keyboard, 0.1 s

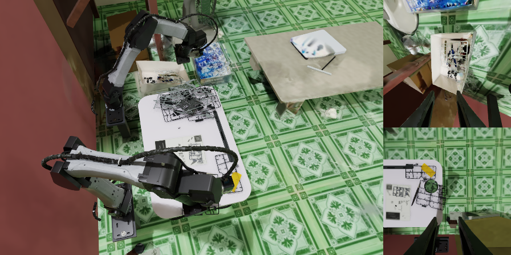R 36 729 207, 39 92 9, 23 -1 -97, 39. L -69 946 1032, -29 87 39, 18 45 -87, 40. Camera 1223, 0 85 53, 100 0 0

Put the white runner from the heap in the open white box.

-
